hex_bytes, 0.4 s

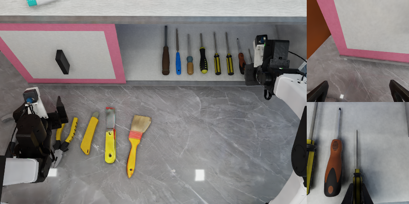R 333 814 483, 9 81 58, 99 -12 0, 13. L -347 795 364, -21 34 92, 98 7 20, 96. Camera 879, -1 91 42, 100 1 0

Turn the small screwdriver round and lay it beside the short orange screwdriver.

7F77F780D80080C7FFFFF800800800800800800000
